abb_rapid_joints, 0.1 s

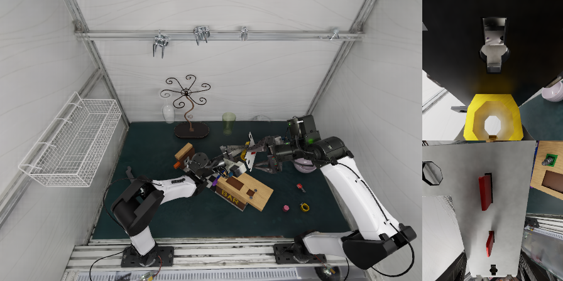R joints 22 75 90 -64 -47 73, 237 -94 352, 16 84 -51, -47 -39 -79, 60. L joints -44 98 52 65 27 49, 291 -85 319, 28 -91 29, -43 -39 -81, 32. Camera -135 66 887, 64 -2 -76, -2 -100 1
T_ROB_R: MoveAbsJ [22.1,74.7,90.1,-63.9,-46.6,72.5], vmax, fine, tool0;
T_ROB_R: g_MoveTo 60.3;
T_ROB_L: MoveAbsJ [-43.7,97.7,52.2,65.1,27.3,48.8], vmax, fine, tool0;
T_ROB_L: g_MoveTo 32.4;

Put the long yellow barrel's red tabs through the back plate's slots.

T_ROB_R: MoveAbsJ [22.7,74.2,89.3,-62.7,-45.9,73.4], vmax, fine, tool0;
T_ROB_R: g_MoveTo 49.8;
T_ROB_L: MoveAbsJ [-43.5,97.9,52.4,65.7,28.1,48.5], vmax, fine, tool0;
T_ROB_L: g_MoveTo 0.0;
